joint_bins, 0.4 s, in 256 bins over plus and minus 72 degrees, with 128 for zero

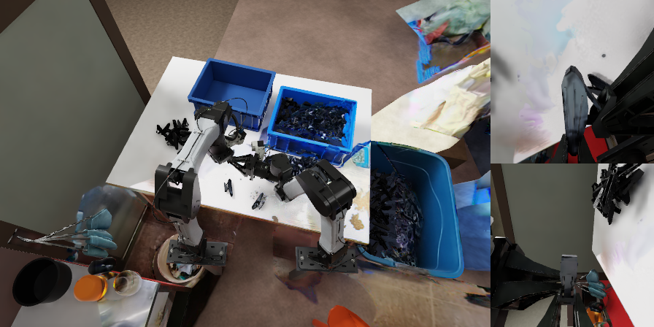R joints 35 113 38 74 -38 90, 307 118 133, 28 96 -1, -2 -1 -100, 13. L joints -12 99 87 -78 0 35, 304 165 139, -1 1 -100, -74 -68 1, 10. Camera -133 43 959, 46 3 -89, 5 -100 -1

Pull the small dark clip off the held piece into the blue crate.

124 112 117 115 124 122 0 136 129 129 128 128 135 0
